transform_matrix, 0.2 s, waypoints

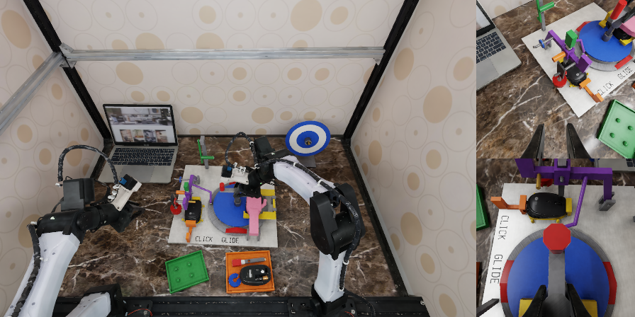R 349 -52 128, 3 61 -79, 100 -3 1, 23. L 248 251 191, 55 -44 -71, -62 -78 0, 24. Camera -135 -54 879, 65 0 -76, -1 -100 0
right matrix: 0.018 0.999 0.031 0.349 0.794 -0.033 0.607 -0.052 0.608 0.013 -0.794 0.128; gripper: 0.023
left matrix: 0.557 -0.621 0.552 0.248 -0.438 -0.784 -0.440 0.251 0.706 0.003 -0.708 0.191; gripper: 0.024

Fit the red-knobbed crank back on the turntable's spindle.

right matrix: 0.021 0.999 0.041 0.352 0.793 -0.042 0.608 -0.055 0.609 0.019 -0.793 0.128; gripper: 0.000
left matrix: 0.558 -0.620 0.552 0.248 -0.438 -0.785 -0.439 0.250 0.705 0.003 -0.709 0.191
